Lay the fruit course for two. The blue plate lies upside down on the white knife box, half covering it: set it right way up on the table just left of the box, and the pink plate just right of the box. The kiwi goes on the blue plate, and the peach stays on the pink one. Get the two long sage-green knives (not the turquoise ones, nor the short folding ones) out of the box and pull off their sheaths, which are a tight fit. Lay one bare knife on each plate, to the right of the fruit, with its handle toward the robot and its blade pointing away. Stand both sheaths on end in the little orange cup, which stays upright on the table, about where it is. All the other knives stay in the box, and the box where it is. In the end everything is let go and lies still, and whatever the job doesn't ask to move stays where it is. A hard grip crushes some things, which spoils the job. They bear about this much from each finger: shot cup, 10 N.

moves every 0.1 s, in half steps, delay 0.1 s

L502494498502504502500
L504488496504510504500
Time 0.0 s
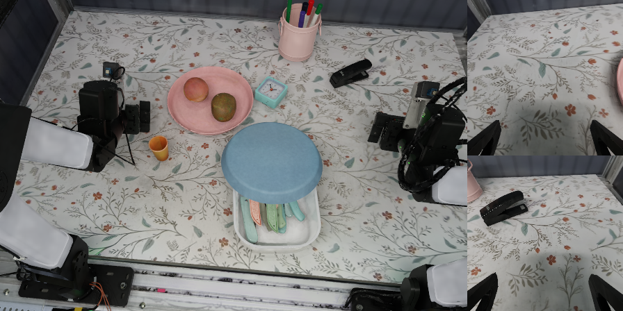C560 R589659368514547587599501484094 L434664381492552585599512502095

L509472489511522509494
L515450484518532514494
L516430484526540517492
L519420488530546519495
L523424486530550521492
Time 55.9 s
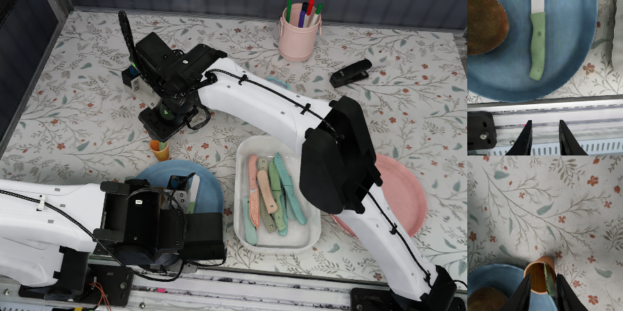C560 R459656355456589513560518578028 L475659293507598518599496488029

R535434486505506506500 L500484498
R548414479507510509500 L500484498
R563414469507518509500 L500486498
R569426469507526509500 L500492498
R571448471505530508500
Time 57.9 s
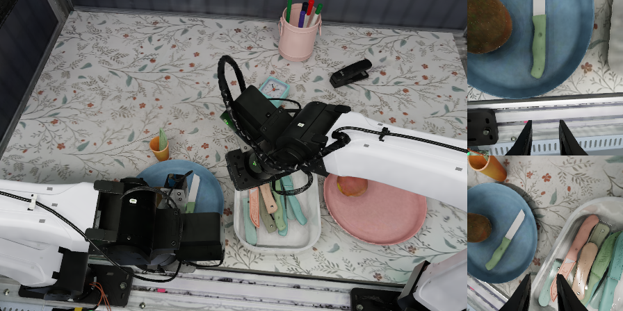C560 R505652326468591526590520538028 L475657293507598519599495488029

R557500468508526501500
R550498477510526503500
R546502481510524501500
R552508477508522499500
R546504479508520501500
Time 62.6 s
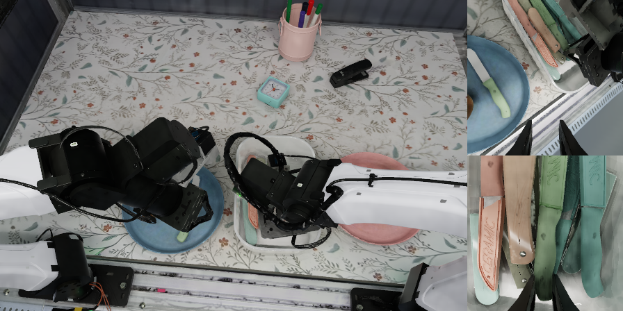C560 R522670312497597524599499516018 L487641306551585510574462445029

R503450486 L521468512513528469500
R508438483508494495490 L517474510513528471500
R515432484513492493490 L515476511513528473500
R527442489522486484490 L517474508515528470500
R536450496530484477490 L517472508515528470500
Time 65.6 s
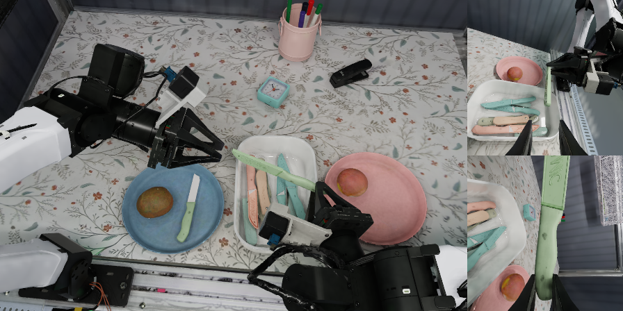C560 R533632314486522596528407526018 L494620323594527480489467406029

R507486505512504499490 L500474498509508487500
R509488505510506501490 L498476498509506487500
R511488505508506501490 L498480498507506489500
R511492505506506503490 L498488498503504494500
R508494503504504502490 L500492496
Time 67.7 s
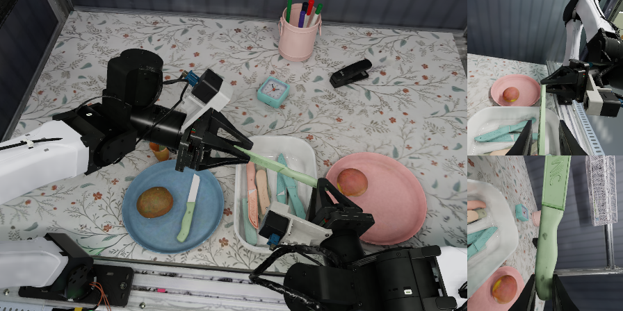C560 R534630314488517598528406520018 L505616320596518478482478404029

L502524500494498505500
L502524500494498505500
L502522500494498505500
L500522500494498505472
L500522500494498505472
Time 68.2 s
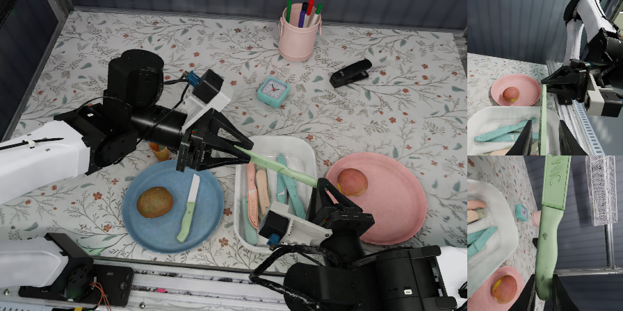C560 R534630314488517598528406520018 L505617320596518478482477404011

L500520500496498504490
L500518500494498505495
R508500499 L488512503494498505500
R518502496 L477506506494498505500
R535508492 L455498511494498505496
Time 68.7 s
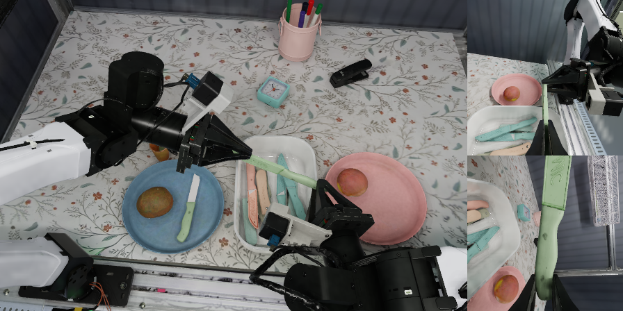C560 R534631314487520597528407523018 L505618320596519478482478404005

R555512490 L433486515494498505496
R578510492510508497490 L414474525494496503497
R604510499515514490490 L403460538500490500497
R636514510520522480490 L398458547506486499497
R645516521525524469490 L407462550508484497497
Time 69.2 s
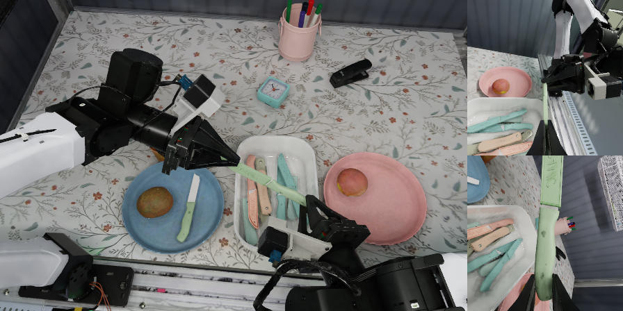C560 R528633307474528593541416536019 L500619317592522468475471408005

R650512529528522463490 L413462553510480495497
R650506533530520461490 L415462551511478493497
R646504535528518461490 L415462551511476493497
R640502536526516461490 L417462551509476493497
R621496526521514474490 L417466533510486497497
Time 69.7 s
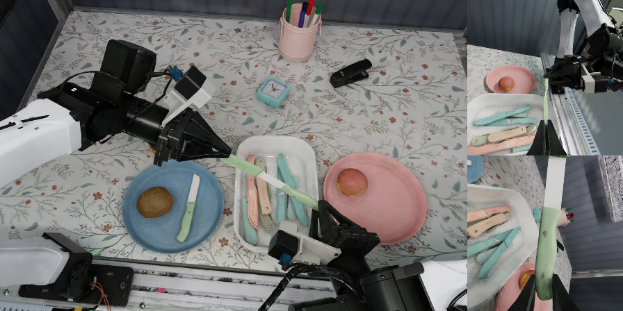C560 R544638310486524596532409528018 L491617328596523482488474404004

R561480510506514499490 L472488481519512504497
R549490509495520507490 L492504479527516513497
R545494511484526518490 L489520489536516522497
R541496512474532525490 L482524502541514530497
R539500512471534527490 L469520513546516534497
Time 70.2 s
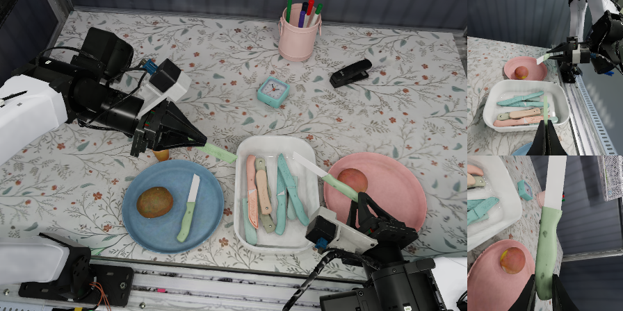C560 R553636312497527596544414525018 L487619327591535480484485402004

R535506509466532524490 L459520516546518536497
R533514505466528522490 L449520517544518538497
R526516503464526524490 L444520518542518540497
R524522500464524524490 L442518518542518540497
R520526498465524528490 L444518518540518540497
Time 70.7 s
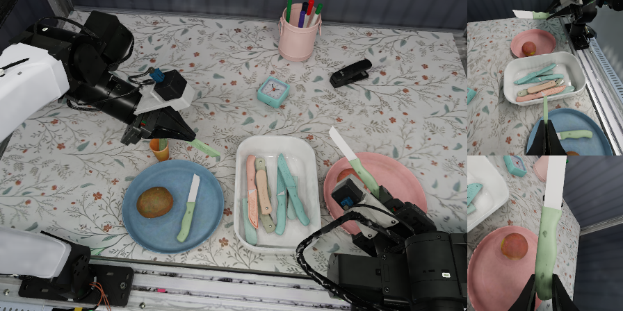C560 R562638314512545589567430526018 L480624332578560485476507403004

R518532496465522530490 L442518522540518542497
R516536494467520531490 L442518524540518542497
R511542493467520535490 L440516526540518542497
R509550489467518535490 L441516528540516540497
R511558487467516535490 L441514530540516540497
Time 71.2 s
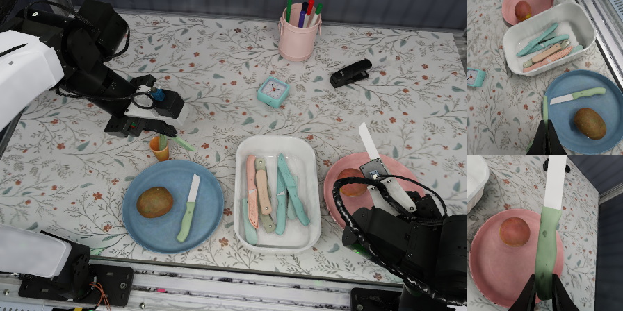C560 R569644314518562576585452520018 L471630337559580495462522410004

R509562487467514535490 L441510532542516540497
R505560487468514539490 L441506532544516540497
R501558490470512539490 L441504534546516540497
R497556492470510541490 L445508530544516538497
R491550495474506541490 L450514525538514536497
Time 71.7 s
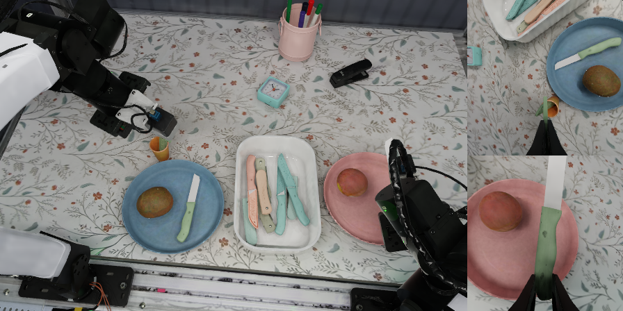C560 R577655312518579559597474505018 L461634343538592511448531420004

R482536498481496534490 L462510520529512527497
R474526501489490529490 L475510515522510518497
R474520505493490527490 L485510510517508510497
R481518506492494525490 L490510505513506507497
R484514506494496521490 L494506505511506505497
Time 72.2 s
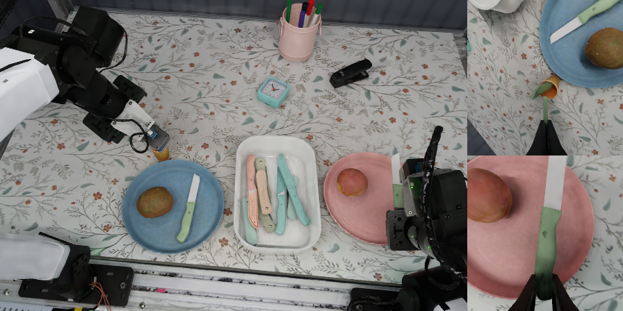C560 R579662310510587549600490497018 L456640345527594519441532426004

R482514506494492519490 L496502504510506503497
R484514506496492517490 L500504502508504501497
R488514505495494515490 L500504498508504499497
R487510507495494513490 L502504498506504499497
R485506508497492510490 L502496498506504499497
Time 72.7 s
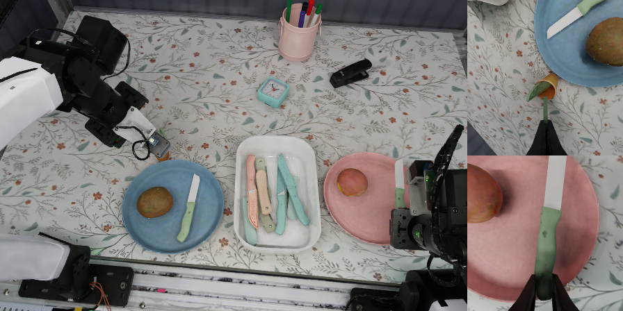C560 R579664310505589545600497494018 L455643346525594521440532427004

R485502510499492508490 L502490500506504499497
R487500509503492508490 L502488498506504497497
R487498509503492506490 L502488496504504498497
R489500507503492506490 L502488496
R488500505502492504490 L502488496
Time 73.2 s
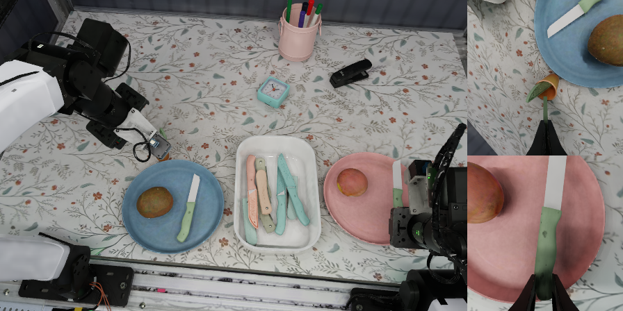C560 R578664310502590544600500495018 L456644346525594522440533427004

R492500503500494502490 L502488496
R496500502 L502492496
L502494496
L502498498
hold
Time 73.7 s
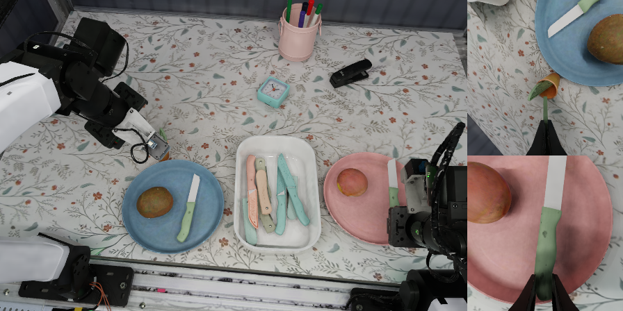C560 R577665311500590544600501498018 L456642346526594523439534429004

hold
hold
hold
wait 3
R504506500 L504498502
R504516500 L506498501500502502497
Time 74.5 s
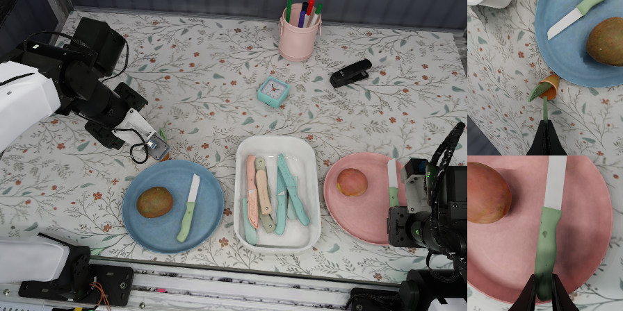C560 R577665311500590544600501498018 L456642346527594523439535429004

R506528501498498500490 L510500501500504502497
R508538501 L514502501
R506536501 L510506501
R502532504 L504508502
R499518506 L500512504496500502497
